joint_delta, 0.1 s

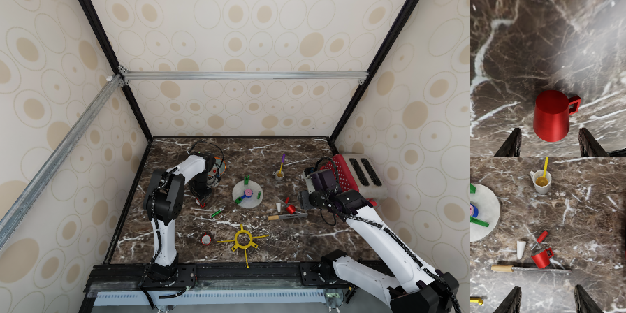R joints 21 57 52 -53 8 12, 245 -235 176, 53 7 -85, 13 -99 0, 52. L joints -18 116 84 -70 -6 30, 312 219 46, -17 17 -97, -75 -66 2, 53. Camera -120 66 885, 63 -2 -77, -2 -100 1

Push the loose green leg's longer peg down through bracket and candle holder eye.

R500500500500500500499 L496476537456502496501
